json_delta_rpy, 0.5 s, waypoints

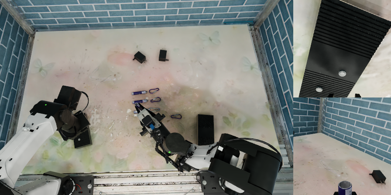R 259 17 165, 81 59 4, 57 -79 21, 12. L 205 250 63, -2 -3 -100, 58 -82 1, 21. Camera 52 -13 828, 35 0 -94, -3 -100 -2

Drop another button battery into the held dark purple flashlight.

{"right": {"position": {"x": 0.1, "y": 0.1, "z": 0.2}, "grip": 0.00}, "left": {"position": {"x": 4.8, "y": 5.6, "z": -7.9}, "rotation": {"roll": 1.5, "pitch": -1.5, "yaw": -1.2}}}
